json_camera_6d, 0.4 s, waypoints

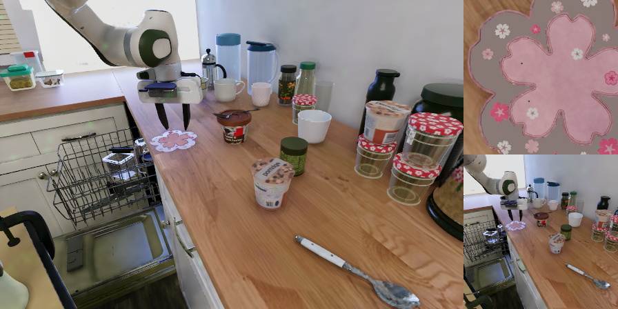R -188 -98 870, 4 84 55, -99 -5 15, 63. Camera 384, -2 -86 -51
{"arm": {"position": [-0.188, -0.098, 0.870], "rotation": [-0.152, 0.546, -0.824, -0.987, -0.048, 0.150], "gripper": 0.063}}

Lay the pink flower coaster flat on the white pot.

{"arm": {"position": [-0.168, -0.108, 0.885], "rotation": [-0.257, 0.516, -0.817, -0.966, -0.109, 0.235], "gripper": 0.053}}
